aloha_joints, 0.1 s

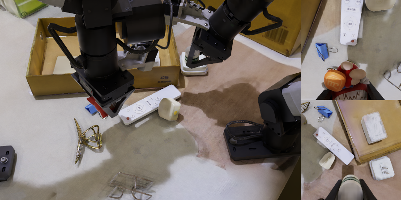R joints 31 52 39 -53 -16 -35, 147 -158 120, 17 44 -88, 94 -35 1, 29. L joints -79 97 74 -68 0 -23, 61 21 99, 0 3 -100, -82 -57 -2, 49. Camera -328 -29 566, 64 -6 -77, -9 -100 -1
[-1.373, 1.695, 1.286, -1.182, 0.007, -0.406, 0.53, 0.539, 0.904, 0.687, -0.933, -0.286, -0.604, 0.31]

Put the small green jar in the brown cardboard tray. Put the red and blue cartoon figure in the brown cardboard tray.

[-1.291, 1.611, 1.280, -1.254, 0.012, -0.494, 0.47, 0.567, 0.986, 0.783, -0.899, -0.265, -0.543, 0.26]
